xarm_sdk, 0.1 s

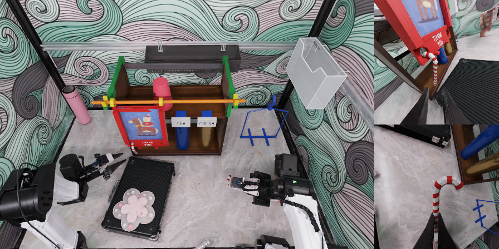R 200 -253 153, 40 45 -80, 91 -18 36, 8. L 340 214 134, 57 -81 -11, -77 -49 -41, 26. Camera -127 -54 880, 65 0 -76, -1 -100 -1
right.set_servo_cartesian([200.5, -252.7, 152.7, 155.7, -28.9, 91.0])
right.set_gripper_position(69)
left.set_servo_cartesian([339.5, 213.9, 134.5, -104.7, -65.1, -131.5])
left.set_gripper_position(226)

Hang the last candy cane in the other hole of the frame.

right.set_servo_cartesian([252.7, -177.2, 178.9, 134.4, -40.5, 112.2])
right.set_gripper_position(0)
left.set_servo_cartesian([339.7, 214.0, 134.5, -104.7, -65.2, -131.4])
